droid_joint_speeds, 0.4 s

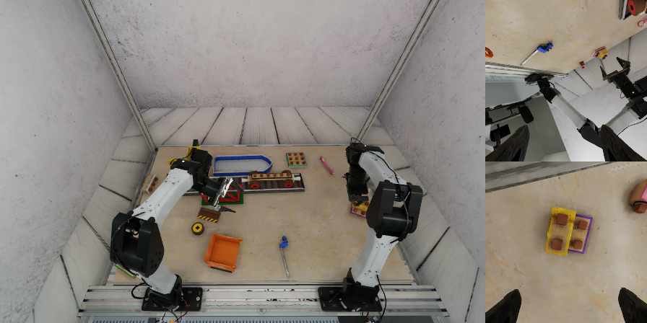R joints -9 115 96 -74 16 91, 358 -410 109, -9 -27 -96, -98 18 4, 91. L joints -16 93 79 -66 56 -74, 265 79 223, -13 -83 -55, 82 -40 41, 72. Camera -125 54 880, 66 1 -75, 0 -100 -1

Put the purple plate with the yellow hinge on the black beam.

[-0.06, 0.13, -0.20, 0.25, 0.08, 0.15, 0.01, 0.00, 0.00, 0.00, 0.00, 0.00, 0.00, 0.22]
